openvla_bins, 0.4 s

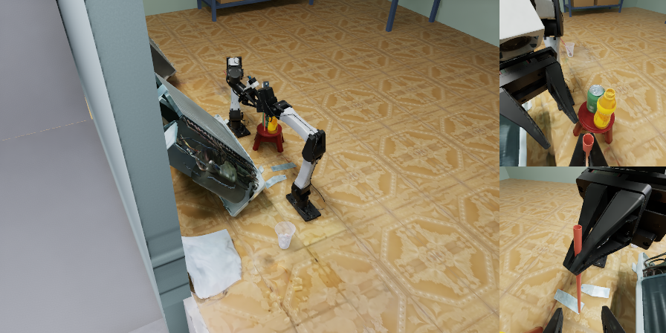R 41 -324 2065, 70 67 -24, -67 49 -56, 38. L 78 -326 2025, -8 -32 94, 100 -6 6, 5. Camera 1460, 0 -77 -64

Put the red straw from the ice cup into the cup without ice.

137 136 125 129 128 127 89 128 128 128 128 128 128 0
